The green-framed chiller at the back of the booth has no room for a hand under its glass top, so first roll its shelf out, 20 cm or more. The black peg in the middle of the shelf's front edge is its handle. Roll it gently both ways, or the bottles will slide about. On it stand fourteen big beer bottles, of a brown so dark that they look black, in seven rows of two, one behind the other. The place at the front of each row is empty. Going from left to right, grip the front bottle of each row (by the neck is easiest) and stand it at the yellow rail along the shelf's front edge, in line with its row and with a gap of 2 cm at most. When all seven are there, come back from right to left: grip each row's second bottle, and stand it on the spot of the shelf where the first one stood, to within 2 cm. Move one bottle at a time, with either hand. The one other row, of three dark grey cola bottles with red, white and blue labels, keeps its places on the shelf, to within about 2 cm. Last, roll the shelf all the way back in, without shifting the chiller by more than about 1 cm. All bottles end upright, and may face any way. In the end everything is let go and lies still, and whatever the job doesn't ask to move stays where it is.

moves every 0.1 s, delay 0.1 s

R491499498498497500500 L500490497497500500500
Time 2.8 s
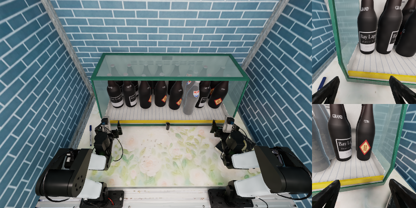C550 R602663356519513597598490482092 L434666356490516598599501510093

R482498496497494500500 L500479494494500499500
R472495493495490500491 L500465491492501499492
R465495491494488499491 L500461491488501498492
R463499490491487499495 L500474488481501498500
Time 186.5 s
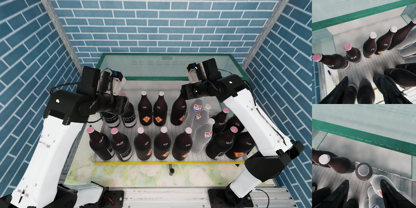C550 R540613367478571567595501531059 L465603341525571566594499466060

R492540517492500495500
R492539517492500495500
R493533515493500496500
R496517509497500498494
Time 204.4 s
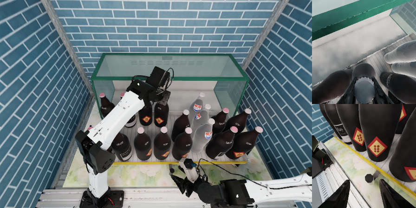C550 R523664288431546556570521568056 L511622367533572561588499453027

L505464483511503492490
L506472480510504493490
L507481479509504494490
L508487491508503494490
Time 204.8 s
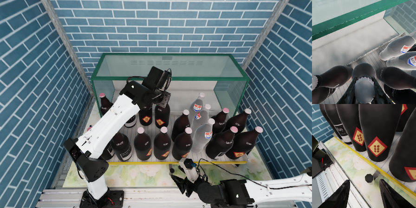C550 R523664288431546556570521568056 L510615356538570561586499448027

L508491496507502494490
L509491501508501494490
L509490501509501494490
L508488503510500493490
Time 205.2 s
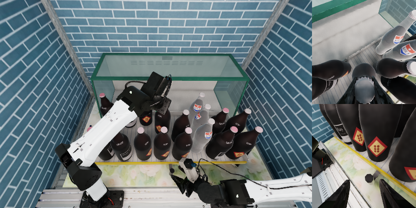C550 R523664288431546556570521568056 L511617350539572557583498445027

L509485505511500492490
L510484507511500492490
L511484510511500492490
L512484514511499492490
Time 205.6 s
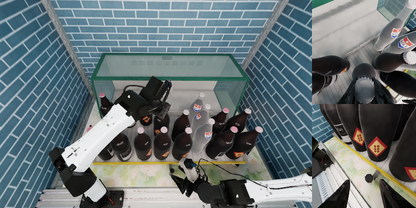C550 R523664288431546556570521568056 L510618345540573555582498443027

L512487514511499492490
L512489513510499492490
L511489514510499492490
L510487515510499492490
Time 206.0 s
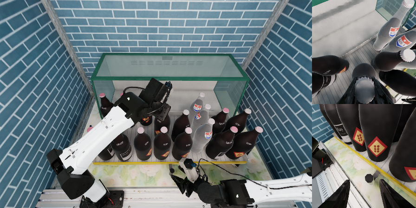C550 R523664288431546556570521568056 L510619344541573555581498442027

L510486517510498492490
L511484518511498492490
L511484518511498492490
L511484518511498492490
